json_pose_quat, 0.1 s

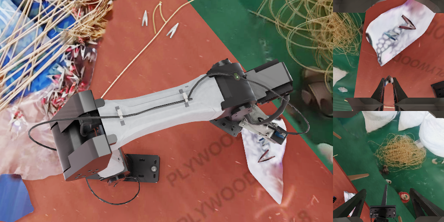R 276 -357 326, 51 -1 -86, -1 -100 0, 92. L 130 20 79, 0 0 -100, -86 52 0, 19. Camera 2 -4 844, 17 23 -96, 5 -97 -23
{"right": {"position": [0.276, -0.357, 0.326], "rotation": [0.003, 0.964, -0.005, 0.265], "gripper": 0.092}, "left": {"position": [0.130, 0.020, 0.079], "rotation": [0.002, -0.492, 0.871, 0.001], "gripper": 0.019}}

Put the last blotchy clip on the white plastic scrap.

{"right": {"position": [0.276, -0.357, 0.327], "rotation": [0.002, 0.964, -0.005, 0.265]}, "left": {"position": [0.110, -0.038, 0.048], "rotation": [0.005, -0.515, 0.857, 0.016], "gripper": 0.015}}
